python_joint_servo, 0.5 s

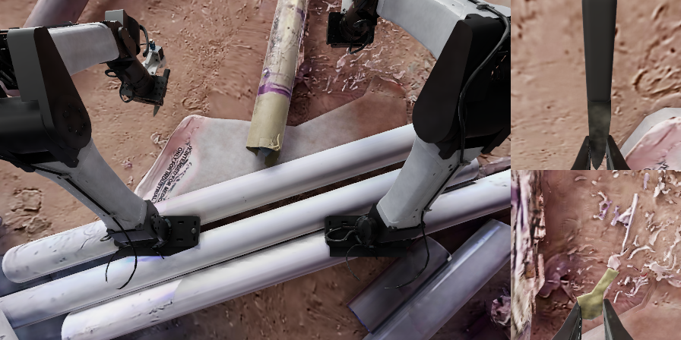R joints 8 122 92 -43 5 8, 476 -201 136, 32 -5 -95, -4 -100 4, 22. L joints 6 117 71 -44 0 18, 348 289 60, -1 0 -100, -20 -98 0, 16. Camera 43 18 703, 17 0 -99, 0 -100 0
right.servo_j([0.142, 2.123, 1.613, -0.742, 0.095, 0.148])
right.gripper.move(0.022)
left.servo_j([0.111, 2.043, 1.235, -0.775, 0.000, 0.310])
left.gripper.move(0.016)

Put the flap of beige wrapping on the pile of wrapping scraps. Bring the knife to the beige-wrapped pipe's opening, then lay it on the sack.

right.servo_j([0.053, 2.332, 1.831, -0.667, 0.057, 0.087])
right.gripper.move(0.015)
left.gripper.move(0.010)
